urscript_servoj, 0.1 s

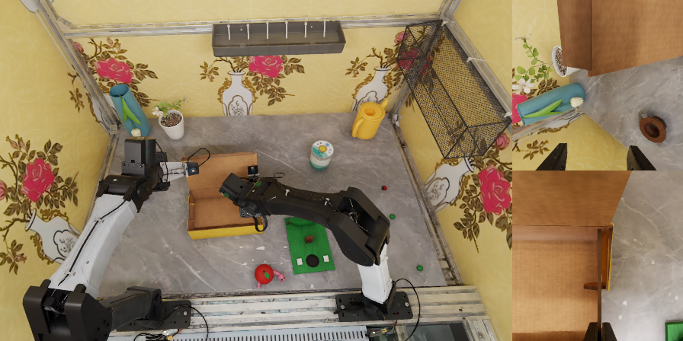R joints 54 114 85 -46 22 48, 302 5 74, 44 -4 -90, 5 -100 7, 2. L joints -9 71 63 -36 -9 82, 358 276 232, 72 5 -69, -69 -2 -72, 43. Camera -122 11 919, 55 0 -84, -3 -100 -2
servoj([0.9467, 1.9936, 1.4757, -0.7997, 0.3916, 0.8349]) # right
rq_move(248) # right
servoj([-0.1633, 1.2404, 1.0956, -0.6290, -0.1635, 1.4373]) # left
rq_move(132) # left

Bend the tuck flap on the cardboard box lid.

servoj([0.9621, 1.9905, 1.4668, -0.7891, 0.3441, 0.8459]) # right
rq_move(255) # right
servoj([-0.1934, 1.2763, 1.1392, -0.6719, -0.1694, 1.4092]) # left
rq_move(127) # left
